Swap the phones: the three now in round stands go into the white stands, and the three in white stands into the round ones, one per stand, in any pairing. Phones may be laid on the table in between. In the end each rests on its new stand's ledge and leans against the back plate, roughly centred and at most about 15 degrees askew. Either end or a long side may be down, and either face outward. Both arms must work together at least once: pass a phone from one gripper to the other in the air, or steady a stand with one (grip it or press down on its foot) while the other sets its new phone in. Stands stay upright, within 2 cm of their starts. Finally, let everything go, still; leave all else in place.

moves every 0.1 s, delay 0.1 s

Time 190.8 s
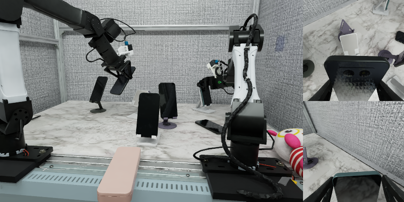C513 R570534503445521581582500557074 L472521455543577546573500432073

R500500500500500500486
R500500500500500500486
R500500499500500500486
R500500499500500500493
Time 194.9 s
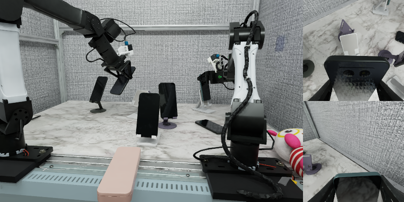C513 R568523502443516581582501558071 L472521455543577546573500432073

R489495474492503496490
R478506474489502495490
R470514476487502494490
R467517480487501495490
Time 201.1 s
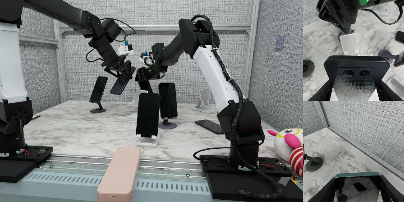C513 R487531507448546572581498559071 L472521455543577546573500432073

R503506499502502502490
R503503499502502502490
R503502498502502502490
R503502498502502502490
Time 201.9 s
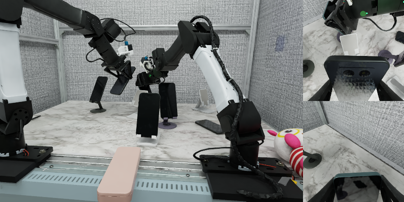C513 R487534506448544573581497559071 L472521455543577546573500432073

R506501494
R506502494
R506502494
R505502494
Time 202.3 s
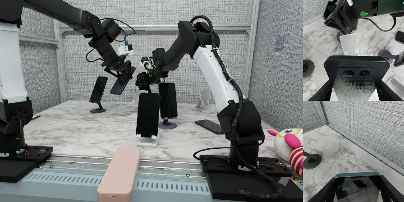C513 R487534506448544573581497559071 L472521455543577546573500432073

R505501495
R504501497
R504501498
R503501499
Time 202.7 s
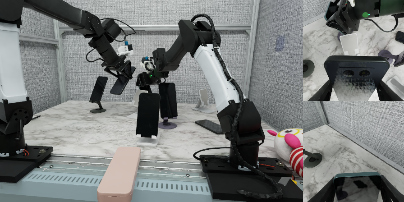C513 R488534505448544573581498559071 L472521455543577546573500432073

R502501499
hold
hold
hold
R500500499500500499527
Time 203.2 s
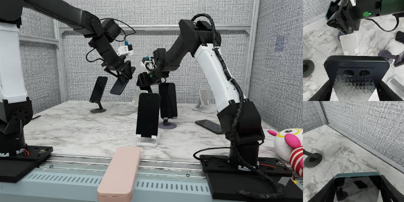C513 R488534505448545573581499558071 L472521455543577546573500432073

R500500499500500499527
R500499499500500500519
R499497500
R502492495
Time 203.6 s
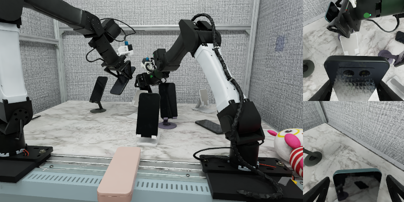C513 R489536504449546572581499558097 L472521455543577546573500432073

R505489490501500500500
R511484483499500499500
R515479479498500498500
R519484479496500496500
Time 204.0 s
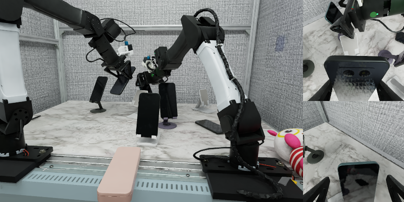C513 R492532499449548572582500558097 L472521455543577546573500432073

R520493480493499494500
R526508480489499492500 L498504500498497502490
R532522478486499489500 L496507500495494504490
R530526479486499490500 L496508500494493505490
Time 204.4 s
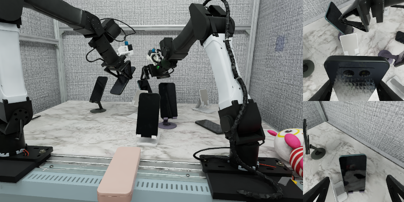C513 R500527494453554570583500556097 L472521456542578546574500433073

R532526478486499490500 L497509501493492506490
R532523477486499490500 L500509501493492506490
R535522475486499490500 L501510502492492506490
R526517480489499492500 L499509500493493505490
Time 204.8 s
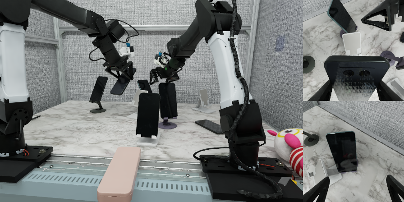C513 R512532488460567563585500553097 L473522458536582545578500438073

R526519478488499492500 L500509501493492506490
R527521475487499492500 L503509503493492506490
R533524472485500490500 L507508506492491507490
R528520477487500492500 L504509503493493506490
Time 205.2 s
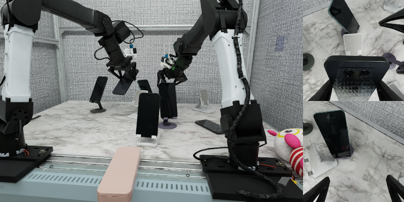C513 R521535482466575556586500552097 L476523460531585543582499443073

R528520475487500491500 L500510501493493506490
R528521472486500491500 L498510499493493506490
R532523467484500490500 L500509502493492506490
R526519474487500491500 L500509500494493506490
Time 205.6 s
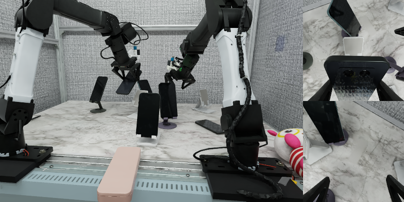C513 R530538476472583549587500549097 L479524463527587541585499447073

R526520471486500491500 L499509499495495505490
R526522467485500491500 L498509499495496505490
R530524462483500490500 L500507501496496504490
R524520470486500492500 L500506501497497504490
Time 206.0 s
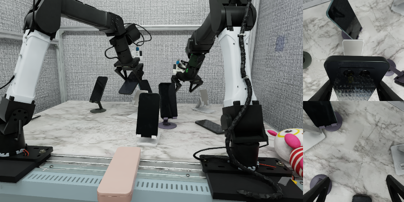C513 R540542467480590539589500546097 L481525465524588540587499451073

R524519468486500492500 L497507497497497504490
R524520464485500492500 L495507494497498505490
R526522460483500492500 L494506494497498504490
R527522457482501491500 L494506495497499504490
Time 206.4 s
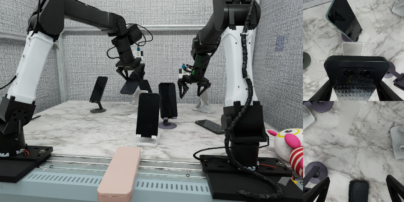C513 R548545459487595530590499543097 L481525465523589540587499451073

R526523455481501491500 L494506495498499504490
R523523453480501491500 L495506496498499504490
R516518464484499494500 L497504497499499503490
R514516467486499495500 L498503498
